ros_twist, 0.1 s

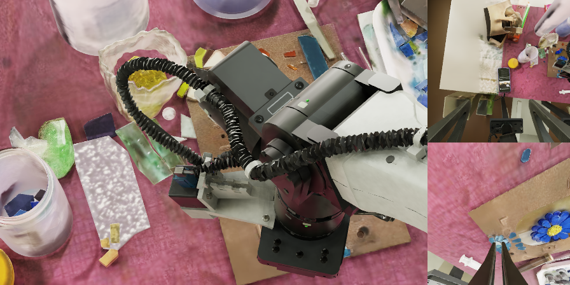R 321 -103 33, -2 -1 -100, 83 -55 -1, 10. L 280 272 306, 47 0 -88, 0 -100 0, 94. Camera 150 46 772, 36 -14 -92, -35 -94 0

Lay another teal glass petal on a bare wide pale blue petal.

right_twist: {linear: {x: 0.001, y: 0.002, z: -0.027}, angular: {x: -0.02, y: 0.03, z: 0.10}}
right_gripper: {position: 0.006}
left_twist: {linear: {x: 0.000, y: 0.000, z: 0.000}, angular: {x: 0.00, y: 0.00, z: 0.00}}
left_gripper: {position: 0.094}
